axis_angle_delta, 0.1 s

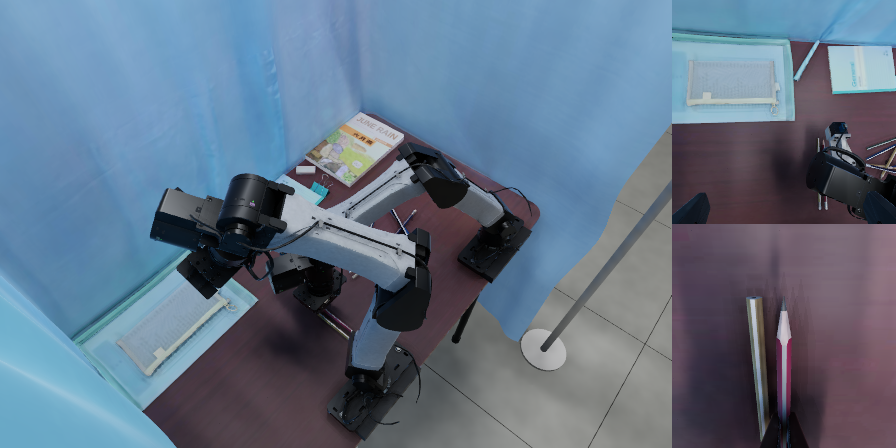R 192 169 19, 0 1 -100, 0 -100 -1, 6. L 250 322 336, 51 -12 -85, 0 -99 14, 95. Camera -185 528 1005, 41 -44 -80, -75 -66 -1

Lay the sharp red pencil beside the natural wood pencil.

right position: -0.1 -0.1 -0.2; rotation: -0.57 0.79 0.22 0.3; gripper: 0.0
left position: 0.0 0.0 0.0; rotation: 0.55 0.31 0.78 0.1
